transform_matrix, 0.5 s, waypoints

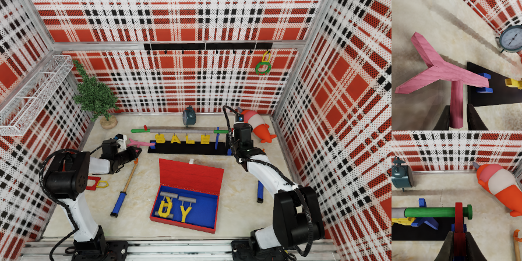R 434 -247 189, 85 -2 -53, -3 -100 -1, 12. L 456 241 30, 71 -44 -55, -1 -78 62, 20. Camera -124 -61 882, 65 -1 -76, -1 -100 0
right matrix: 0.533 -0.028 0.846 0.434 -0.020 -1.000 -0.021 -0.247 0.846 -0.006 -0.533 0.189; gripper: 0.012
left matrix: 0.705 -0.009 0.709 0.456 0.435 -0.784 -0.443 0.241 0.560 0.621 -0.549 0.030; gripper: 0.020

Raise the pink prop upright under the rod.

right gripper: 0.005
left matrix: 0.544 -0.034 0.839 0.463 0.446 -0.834 -0.323 0.232 0.711 0.550 -0.438 0.066; gripper: 0.019
